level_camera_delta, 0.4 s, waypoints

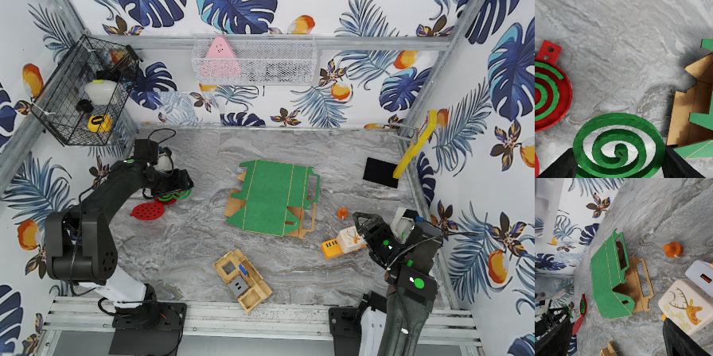R 249 704 323, -32 48 82, 52 81 -27, 78. L -293 786 500, 29 88 37, 94 -33 4, 72. Camera 903, -1 83 56, 100 1 0

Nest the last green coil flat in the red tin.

R568528475444565529499 L420545528457509540499
